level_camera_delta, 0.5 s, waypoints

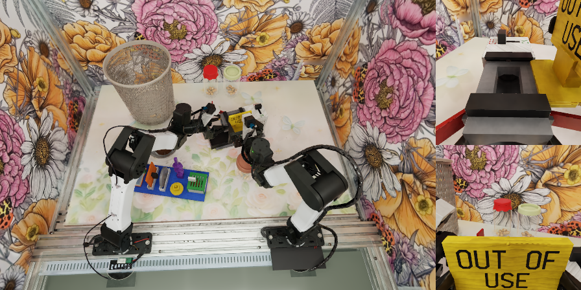R 87 761 552, -30 0 95, 95 0 30, 88. L 23 825 594, 93 20 30, 31 1 -95, 56. Camera 937, 0 86 51, 100 0 0

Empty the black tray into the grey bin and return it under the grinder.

R499503510501500500489 L502500498500501500491
